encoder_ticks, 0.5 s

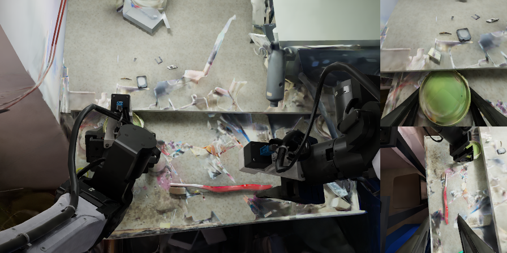R joints -8 94 69 -70 -34 -96, 276 -172 120, 0 57 -82, 100 -4 -2, 47. L joints -32 107 44 17 -23 -20, 392 61 16, 76 -1 -66, -4 -100 -2, 75. Camera 147 3 718, 34 -10 -93, -3 -100 9
1962,3116,2833,1246,1663,954,47,1682,3267,2547,2244,1789,1820,75

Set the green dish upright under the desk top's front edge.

1962,3116,2833,1246,1663,954,46,1712,3298,2585,2250,1825,1840,91
